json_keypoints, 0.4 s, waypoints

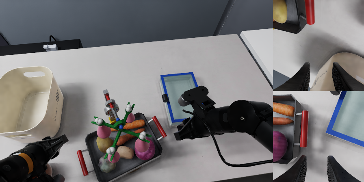R 232 -202 133, 31 30 -90, 33 -92 -19, 28. L 226 184 131, 51 -16 -85, -27 90 -33, 30. Camera 60 -30 639, 53 -7 -85, -14 -99 0
{"right": {"points": [195.8, -237.4, 241.7, 224.5, -179.5, 137.9, 240.2, -223.9, 128.5]}, "left": {"points": [165.3, 202.7, 232.7, 219.5, 206.2, 122.8, 232.9, 161.4, 139.2]}}

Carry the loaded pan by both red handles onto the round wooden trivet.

{"done": true}
